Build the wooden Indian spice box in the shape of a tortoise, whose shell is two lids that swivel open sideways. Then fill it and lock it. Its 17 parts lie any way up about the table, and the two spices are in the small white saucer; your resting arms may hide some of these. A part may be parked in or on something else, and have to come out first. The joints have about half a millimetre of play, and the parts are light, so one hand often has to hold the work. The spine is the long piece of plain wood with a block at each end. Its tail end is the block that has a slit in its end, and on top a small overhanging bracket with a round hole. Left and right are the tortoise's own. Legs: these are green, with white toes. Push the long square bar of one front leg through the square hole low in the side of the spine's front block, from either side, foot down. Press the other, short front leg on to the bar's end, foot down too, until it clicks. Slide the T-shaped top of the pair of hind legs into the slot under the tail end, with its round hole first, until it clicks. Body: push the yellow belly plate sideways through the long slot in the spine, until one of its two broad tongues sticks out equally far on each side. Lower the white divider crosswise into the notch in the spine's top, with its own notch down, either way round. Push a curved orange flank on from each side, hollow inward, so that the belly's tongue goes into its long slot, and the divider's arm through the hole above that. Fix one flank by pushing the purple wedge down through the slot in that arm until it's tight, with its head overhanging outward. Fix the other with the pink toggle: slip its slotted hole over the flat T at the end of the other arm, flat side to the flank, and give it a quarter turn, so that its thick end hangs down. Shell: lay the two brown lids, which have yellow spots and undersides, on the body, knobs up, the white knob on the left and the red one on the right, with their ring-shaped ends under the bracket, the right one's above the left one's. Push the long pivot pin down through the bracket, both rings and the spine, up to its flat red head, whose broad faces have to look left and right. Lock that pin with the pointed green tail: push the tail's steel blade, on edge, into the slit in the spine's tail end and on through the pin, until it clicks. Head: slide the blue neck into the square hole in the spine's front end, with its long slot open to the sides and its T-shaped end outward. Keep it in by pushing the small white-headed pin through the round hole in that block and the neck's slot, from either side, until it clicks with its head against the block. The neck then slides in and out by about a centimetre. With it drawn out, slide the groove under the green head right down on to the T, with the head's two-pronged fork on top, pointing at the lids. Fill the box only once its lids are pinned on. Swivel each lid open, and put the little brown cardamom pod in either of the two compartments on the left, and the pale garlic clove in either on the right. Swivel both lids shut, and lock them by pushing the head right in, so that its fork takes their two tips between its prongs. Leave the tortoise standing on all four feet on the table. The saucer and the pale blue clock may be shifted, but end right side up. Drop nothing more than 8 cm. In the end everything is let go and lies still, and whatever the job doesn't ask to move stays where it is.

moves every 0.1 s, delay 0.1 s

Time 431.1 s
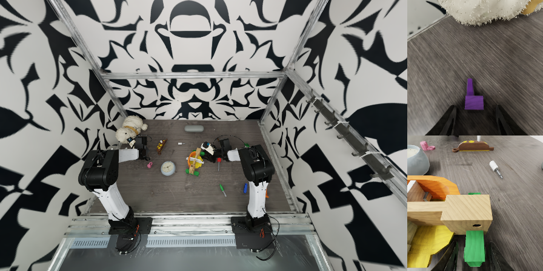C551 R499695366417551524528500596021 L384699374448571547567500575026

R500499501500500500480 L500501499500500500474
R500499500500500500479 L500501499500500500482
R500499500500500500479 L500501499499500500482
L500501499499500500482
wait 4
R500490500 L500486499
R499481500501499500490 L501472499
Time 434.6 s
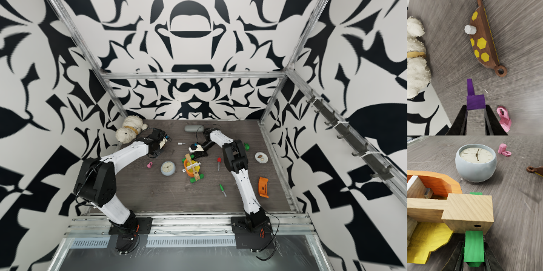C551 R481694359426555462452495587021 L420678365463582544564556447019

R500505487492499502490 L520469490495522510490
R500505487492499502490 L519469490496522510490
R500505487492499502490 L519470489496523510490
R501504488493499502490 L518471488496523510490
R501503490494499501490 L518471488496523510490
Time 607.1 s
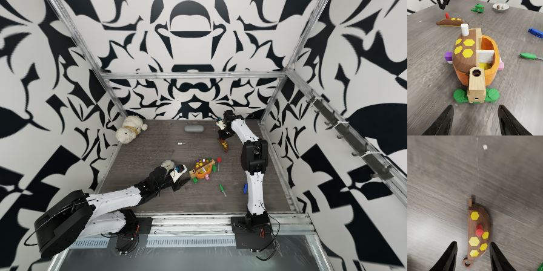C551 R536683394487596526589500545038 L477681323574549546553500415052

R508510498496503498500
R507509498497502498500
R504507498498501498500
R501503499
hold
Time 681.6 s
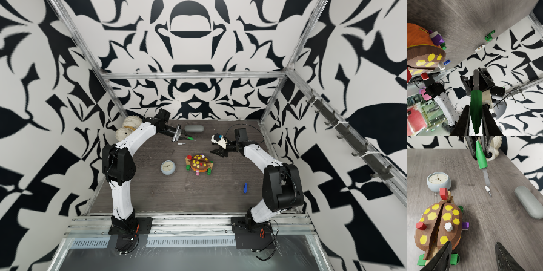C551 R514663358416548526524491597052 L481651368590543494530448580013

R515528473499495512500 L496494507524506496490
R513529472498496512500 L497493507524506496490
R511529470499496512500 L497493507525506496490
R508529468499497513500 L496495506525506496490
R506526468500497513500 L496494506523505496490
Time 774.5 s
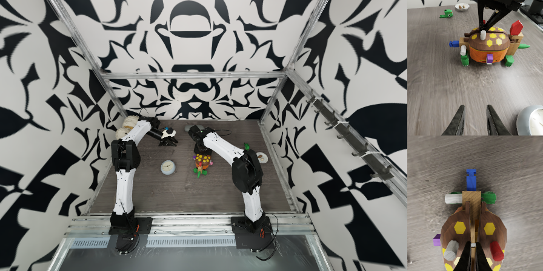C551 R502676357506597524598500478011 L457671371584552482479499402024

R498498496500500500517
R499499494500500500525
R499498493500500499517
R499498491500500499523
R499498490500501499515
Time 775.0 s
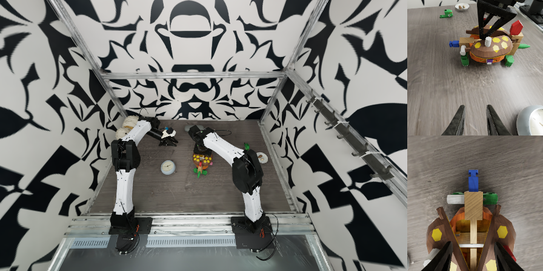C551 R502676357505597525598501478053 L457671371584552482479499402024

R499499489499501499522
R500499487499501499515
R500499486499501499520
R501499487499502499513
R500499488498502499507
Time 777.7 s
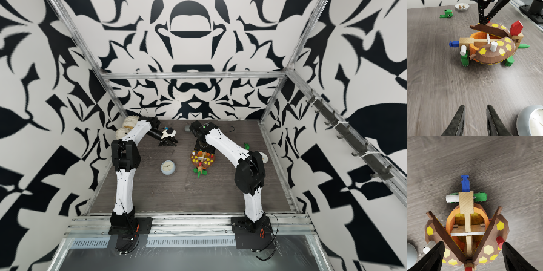C551 R508667359507597524595501470069 L457671371584552482479499402024

R538511517499512499460
R538514515499513499460
R537516514499512499475
R539517513500513499495
R540516513500513500500
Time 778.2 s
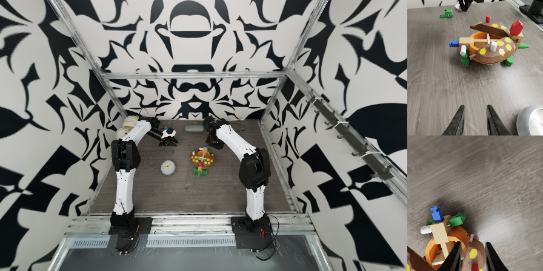C551 R522669365511597522590500456027 L457671371584552482479499402024

R539516511500513500500
R540513511501513500500
R540513509501513500500
R539513507501513500500
R541512506501513500500
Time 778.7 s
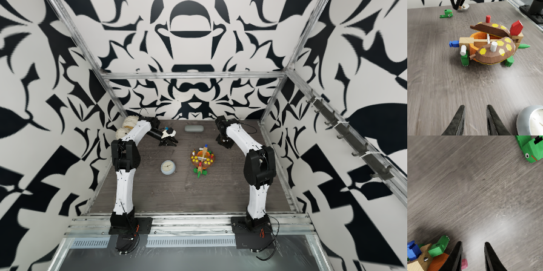C551 R540675370515597519580499440026 L457671371584552482479499402024

R542512505501513500500
R540511503501513499500
R541511501501513499500
R542511500501513499500
R542511499501513499500
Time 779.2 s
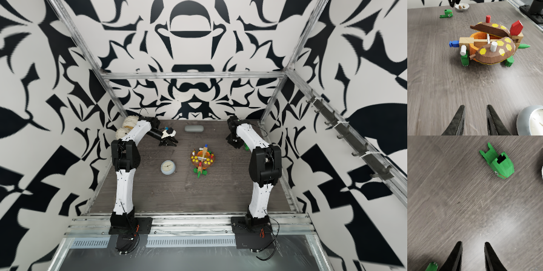C551 R557679372518597516569499427026 L457671371584552482479499402024

R543511497501514499500
R543512495501514499500
R541512493501513499500
R542511492501513499500
R542510491501513499500
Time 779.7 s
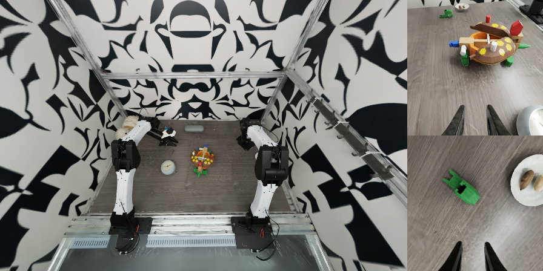C551 R574683370520597512555499416026 L457671371584552482479499402024

R540509491501513499500
R539509488501513499500
R535510488501512499500
R531510487501511499500
R526507490501509498500
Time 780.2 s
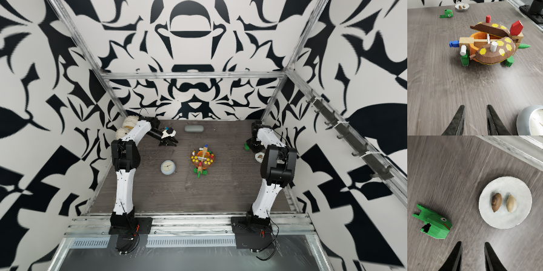C551 R589687367522597509540499408026 L457671371584552482479499402024

R517504493501506498500
R513504494501505498500
R512506494500504498500
R513508492500504498500
R513507493500504498500
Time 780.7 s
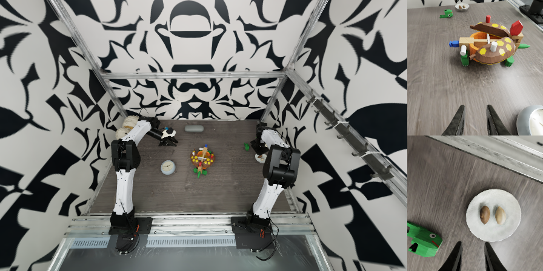C551 R594688366523597509536500407026 L457671371584551482479499402024

R512508493500504498500
R511507494500504498500
R511508493499504499500
R510508493499504499500
R507508493499503499500
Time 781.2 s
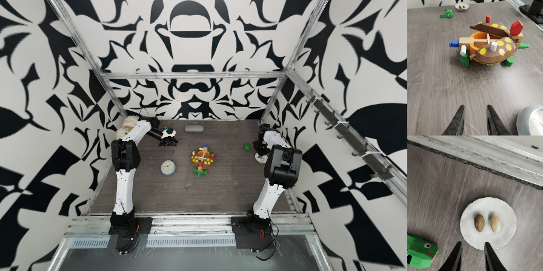C551 R598689364523597509532501405026 L457671371584551482479499402024

R504507494
R502507495
R502506495
R502506495
R502505495
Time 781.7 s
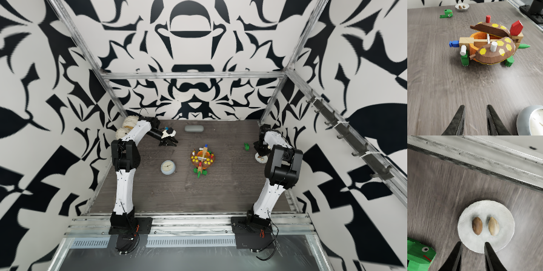C551 R598690364523597509531501405026 L457671371584551482479499402024

R503503497
R503501499
R502500499
hold
hold
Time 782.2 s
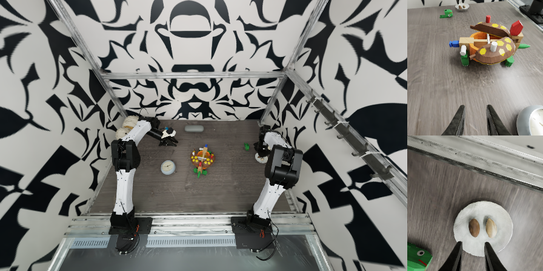C551 R599691363524597508530500405026 L457671371584551482479499402024

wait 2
R500500500500499500500
R500500500500498500500
R501501501500497500500
R501500501500496500500
R501500501500495500500
R501501501500495500500
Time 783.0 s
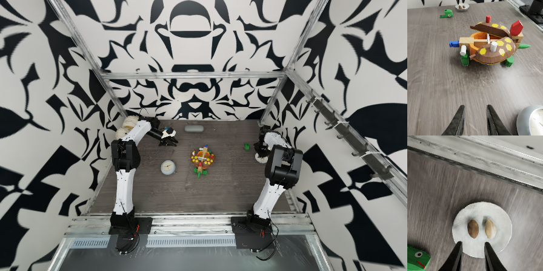C551 R599691363524597508531500405026 L457671371584551482479499402024

R501501501500495500500
R500500502500495500500
R500499502500494500500
R500499502500494500500
R500500502500494500500
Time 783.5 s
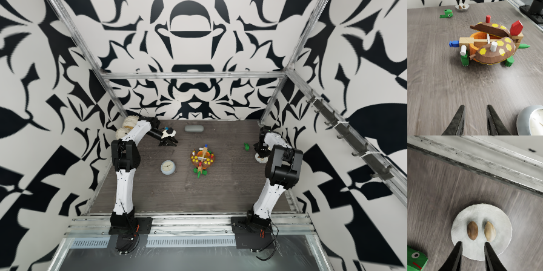C551 R599692363524597508535499406026 L457671371584551482479499402024

R500500502501495500500
R501500502501495501500
R501499502501495501500
R500498503501494501500
R499498503501494501500
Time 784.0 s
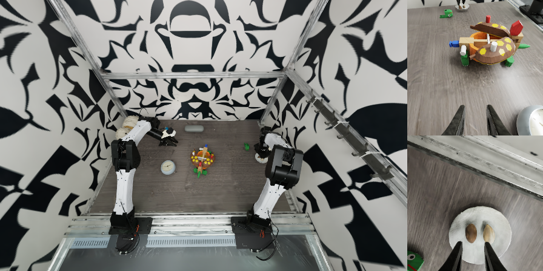C551 R600693363525597508538498407026 L457671371584551482479499402024

R498500503501494501500
R498501503501495501500
R499503503502496501500
R500504504502497501500
R500505504502497502500
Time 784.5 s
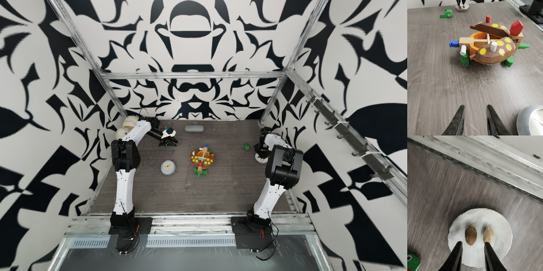C551 R600694362525596509541498409026 L457671371584551482479499402024

R500505505502497502500
R500508505501497502500
R499510504500498502500
R499512504500498502500
R499514503500498502500
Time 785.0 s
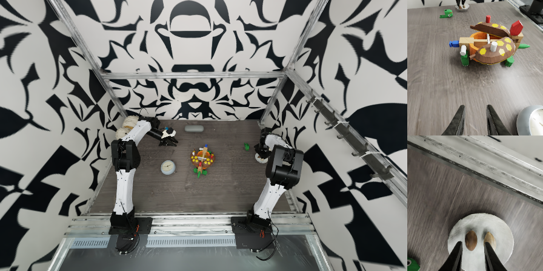C551 R602695363526596511541499409026 L457671371584551482479499402024

R498513503499498502500
R498511501499497503500
R497510500498498503500
R497508501499498502500
R497507502499498502500
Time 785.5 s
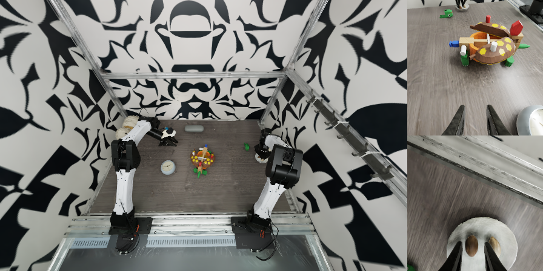C551 R602696364526596511541499409026 L457671371584551482479499402024

R496507501499498502500
R497506501499498502500
R497503502
R498501502500498501474
R499500502501499501474
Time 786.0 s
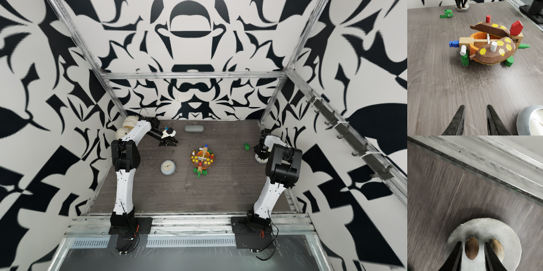C551 R601698364524597510542499409010 L457671371584551482479499402024

R500499501501499500490
R500499501501500500490
R500499500500500500490
hold
hold
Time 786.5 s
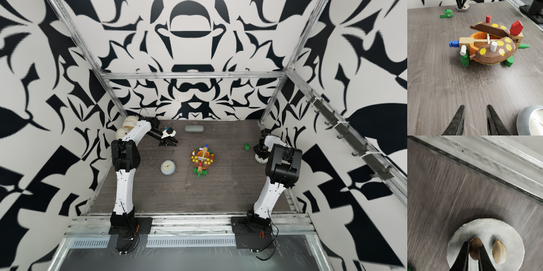C551 R601698364523597511543500410010 L457671371584551482479499402024

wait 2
R500485499
R500471499
R487466506500496500490
R475465514502492499490
R466467517502488499490
R458470518502486500490
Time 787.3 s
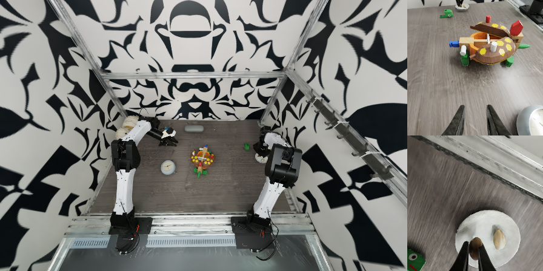C551 R596693366522597509548498412010 L457671371584551482479499402024

R459471518503486500490
R461473516503486500490
R460474514503486500490
R458474513503486500490
R458474513503486500490
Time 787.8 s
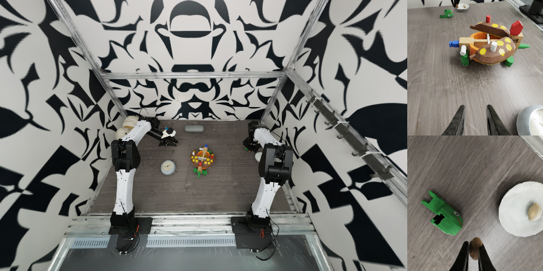C551 R579688372519597514564498423010 L457671371584551482479499402024

R457475511503486500490
R457476509503486500490
R457477507502486500490
R456478505502486500490
R456477504502486500490
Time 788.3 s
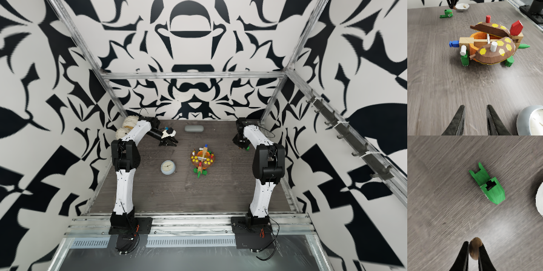C551 R562682376516597518578499437010 L457671371584551482479499402024

R457480502502486500490
R457481500501486500490
R457481499501487500490
R457482498501487500490
R456484495501486500490
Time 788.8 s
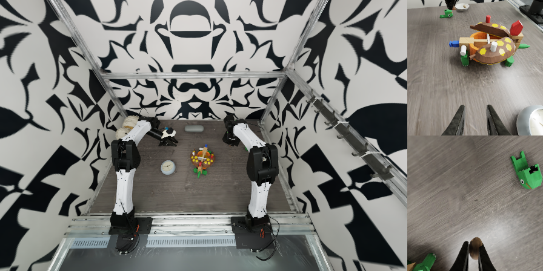C551 R544676376513597523588500453010 L457671371584551482479499402024

R457487492500486500490
R458487492500486500490
R458485491500487501490
R457486490500487501490
R458488488500487500490
